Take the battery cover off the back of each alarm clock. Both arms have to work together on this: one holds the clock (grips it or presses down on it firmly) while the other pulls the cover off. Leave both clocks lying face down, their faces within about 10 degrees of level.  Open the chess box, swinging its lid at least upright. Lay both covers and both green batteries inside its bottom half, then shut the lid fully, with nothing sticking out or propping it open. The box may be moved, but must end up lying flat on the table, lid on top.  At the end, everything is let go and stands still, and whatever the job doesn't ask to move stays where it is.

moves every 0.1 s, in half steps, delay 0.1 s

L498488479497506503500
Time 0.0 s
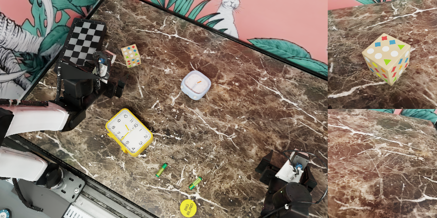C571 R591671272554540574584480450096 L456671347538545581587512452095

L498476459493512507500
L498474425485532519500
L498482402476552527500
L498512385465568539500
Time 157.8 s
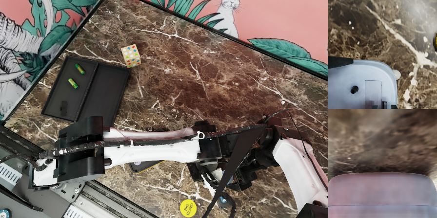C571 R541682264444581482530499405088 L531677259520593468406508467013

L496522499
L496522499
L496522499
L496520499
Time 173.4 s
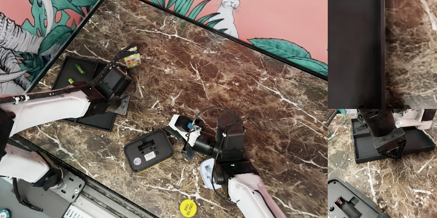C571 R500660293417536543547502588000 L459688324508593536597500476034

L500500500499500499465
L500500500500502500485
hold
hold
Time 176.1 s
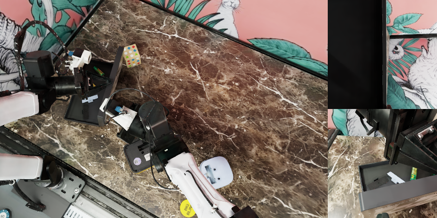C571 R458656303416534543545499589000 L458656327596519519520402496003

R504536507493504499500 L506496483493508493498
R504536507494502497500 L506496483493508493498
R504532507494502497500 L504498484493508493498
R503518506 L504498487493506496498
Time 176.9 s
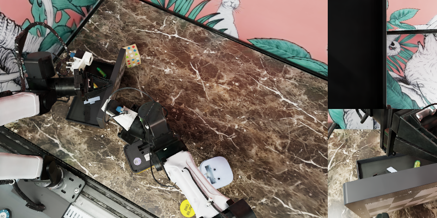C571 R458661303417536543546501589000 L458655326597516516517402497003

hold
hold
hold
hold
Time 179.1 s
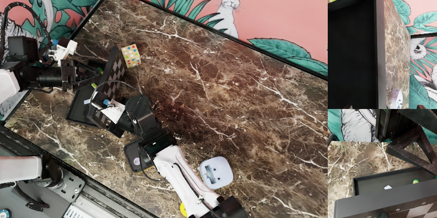C571 R449656308417533545547498588000 L447652330588541522544411488058

R453528502490500496500 L465528493499496527500
R460532500490500496500 L467526496500496525496
R465536499491500494500 L469526500502496524500
R470536496491500494500 L466528503503496523500
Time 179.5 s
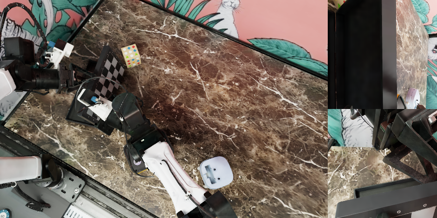C571 R443657309417533544547499588000 L443656330583550523554417487057

R474534495493500496500 L463528503503496523500
R498520490493500496500 L456540505503494523494
R520506486493500496500 L453552505502494521494
R554494477493500496500 L452564503502494518500
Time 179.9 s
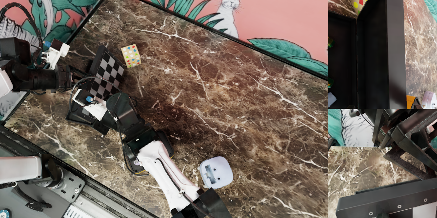C571 R440658310417534544547499588000 L437660332576558529563425483050

R586484467493500496500 L453574502499494516500
R613468462 L458576500499496516500
R621450465 L460572503502496516500
R618452459506494503500 L469564503502498516500
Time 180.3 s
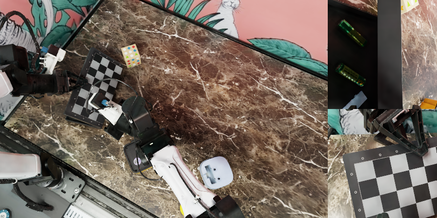C571 R453659306419538545549503587000 L431669332572562531568429483050

R613464451506492503500 L473558502502498516500
R599476451504490501540 L479544502502498510500
R589482453504490501540 L482536502500498506500
R572486458504490501540 L483526500
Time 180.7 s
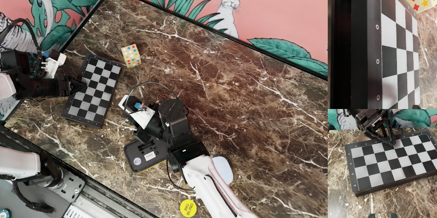C571 R472655303420537546551502586027 L428676333568566533573434481050

R562490457504488501540 L486518497
R546492461501488501540 L484512496494500500500
R535494464501490501531 L483510497493500499500
R518496467500490500514 L480510497491498497500
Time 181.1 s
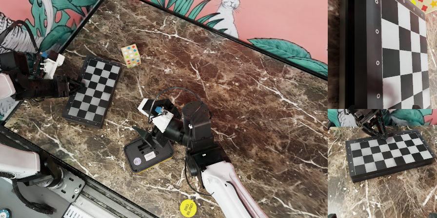C571 R483653300419536546550501587090 L425678334566566534574436480050

R505498469500492500506 L479506499491498497500
R501498473499492501500 L479502499493500496500
R501500473497494500500 L477502497491500494500
R501498476499494501500 L482494496491500494500
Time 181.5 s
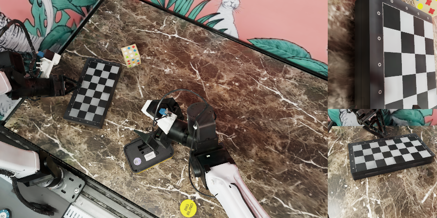C571 R484653300418536545549501587096 L421679336565567535575437480050

R501498476499494501500 L486486492490500493500
R501498482 L496460490490500493500
R501498490 L500438489490500493500
R501500496 L521408481490500493500
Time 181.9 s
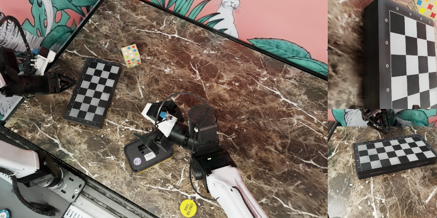C571 R484652297417535543547501588096 L418675337565567535575437481050

R503504497 L538382476491500492500
R501504499 L566386467489498492540
L587402460484498490540
L566446461482496490528
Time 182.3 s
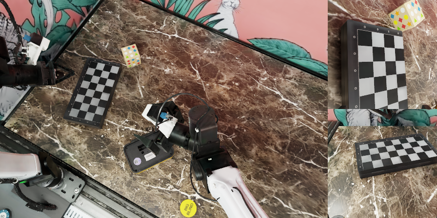C571 R484653297417535543546502589096 L424659336566566537575439476078

L531478474480490492507
L503500486480488495500
L496506490483490497500
L496506490486492497500
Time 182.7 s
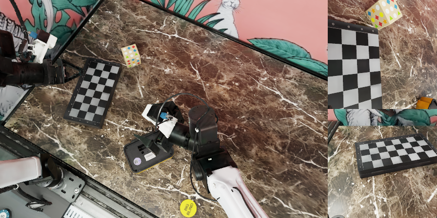C571 R484653296417535543546502589096 L430653333568565534573436477095

L497506492487494499500
L496504493490496499500
L497502494494498500500
hold
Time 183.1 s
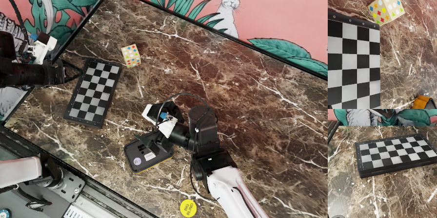C571 R484653296417535543546502589096 L430654332567566533573434482095

hold
L499498504
L499498504
hold
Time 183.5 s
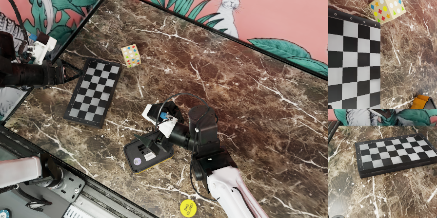C571 R484653296417535543546502589096 L430654332567567532573434483095

hold
hold
hold
hold
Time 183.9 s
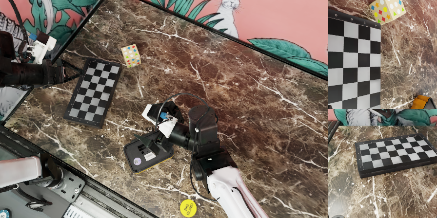C571 R484653296417535543546502589096 L430654332567567532573434483095

hold
hold
hold
hold
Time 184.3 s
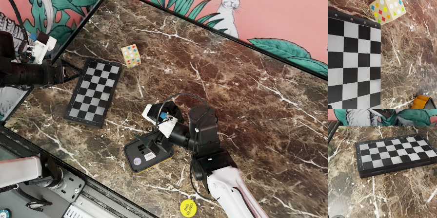C571 R484653296417535543546502589096 L430654332567567532573434483095

hold
hold
hold
hold
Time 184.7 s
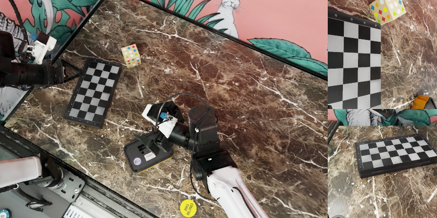C571 R484653296417535543546502589096 L430654332567567532573434483095

done
